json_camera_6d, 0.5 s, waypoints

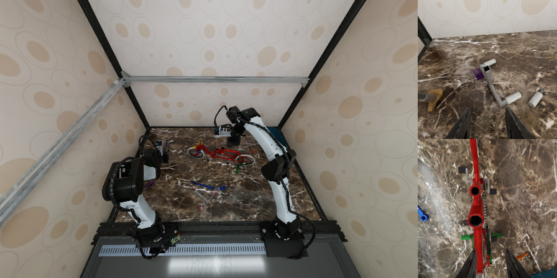R 122 29 759, -21 56 80, 18 -79 59, 35. L -305 81 865, 1 -42 91, 100 7 2, 40. Camera 793, 1 -65 -76
{"right": {"position": [0.122, 0.029, 0.759], "rotation": [-0.960, -0.271, -0.064, 0.183, -0.785, 0.592], "gripper": 0.035}, "left": {"position": [-0.305, 0.081, 0.865], "rotation": [0.071, -0.903, -0.424, 0.997, 0.068, 0.023], "gripper": 0.040}}

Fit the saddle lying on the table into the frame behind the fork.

{"right": {"position": [0.122, 0.029, 0.759], "rotation": [-0.960, -0.271, -0.064, 0.183, -0.785, 0.591], "gripper": 0.035}, "left": {"position": [-0.420, 0.115, 0.880], "rotation": [0.025, -0.857, -0.514, 0.999, 0.043, -0.023], "gripper": 0.040}}
